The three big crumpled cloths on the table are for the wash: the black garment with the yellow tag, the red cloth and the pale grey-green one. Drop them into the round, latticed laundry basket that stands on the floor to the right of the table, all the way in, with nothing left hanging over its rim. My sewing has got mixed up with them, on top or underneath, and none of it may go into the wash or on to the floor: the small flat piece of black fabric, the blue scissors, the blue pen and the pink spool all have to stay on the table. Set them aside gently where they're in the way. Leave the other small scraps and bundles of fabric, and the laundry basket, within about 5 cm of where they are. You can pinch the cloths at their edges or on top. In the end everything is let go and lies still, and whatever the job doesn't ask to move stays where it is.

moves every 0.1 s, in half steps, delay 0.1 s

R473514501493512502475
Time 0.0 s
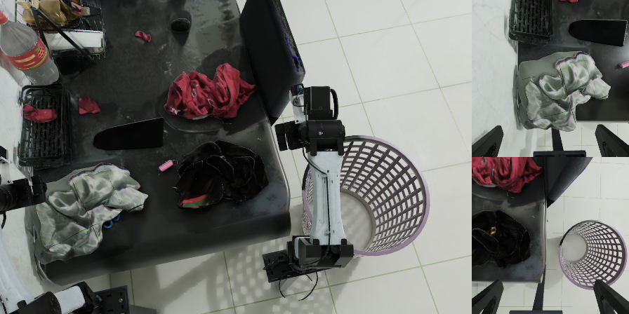C567 R534740370491589545598499522095 L362742331492590543598499521095

R445530503486524504475
R403552506478544506487
R387570510469564508500
R381578510465578507500
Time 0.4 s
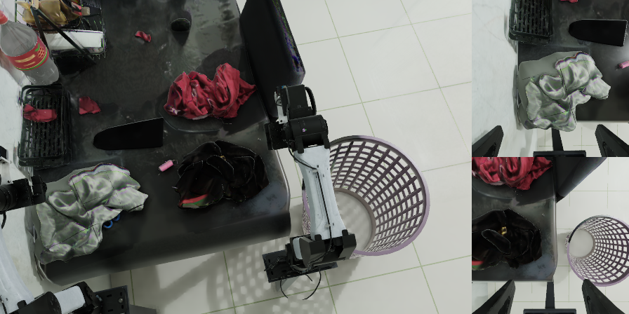C567 R521745370491592539599503517070 L362742331492590543598499521095

R387576510465588505500
R388564508469592506500
R386554506470594504500
R388558500468592503500
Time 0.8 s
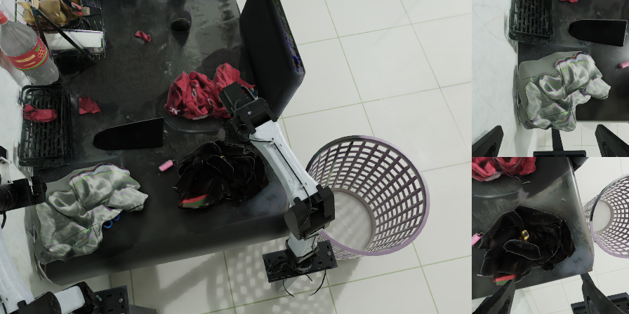C567 R498760374497598521599506484070 L362742331492590543598499521095

R390564494464590502500
R406586486464578502500
R420600482466570503500
R449608482475548501500
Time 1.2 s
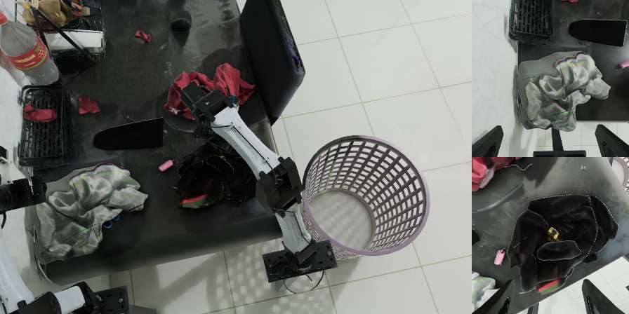C567 R478773376500600506586503449070 L362742331492590543598499521095

R462610494487532501500
R480606497494518500500
R485600502496512499500
R486592504498508499500
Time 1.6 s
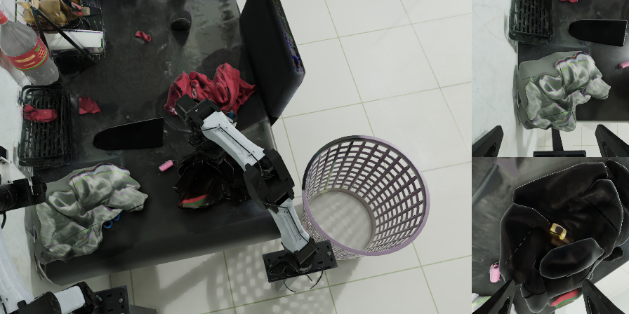C567 R474789375501600499577499436070 L362742331492590543598499521095

R488586505
R489590503
R489598503
R486610504
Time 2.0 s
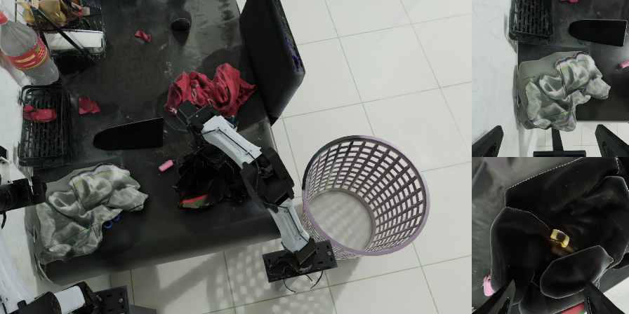C567 R474795375500600500576500435070 L362742331492590543598499521095

R484624506
R483620508
R483616508494502498500
R481612507494502498500
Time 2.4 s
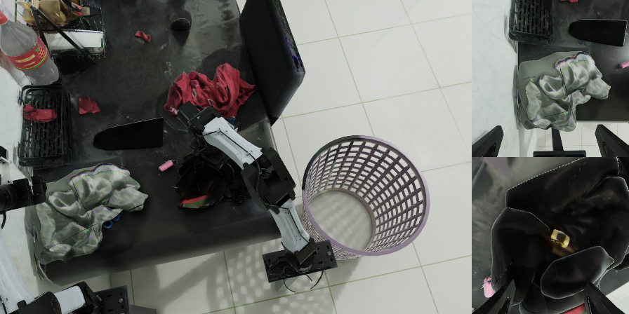C567 R474796375500600501576501435070 L362742331492590543598499521095

R481614507494502498500
R483614508494502498500
R483614508494502498500
R483614508492502498500
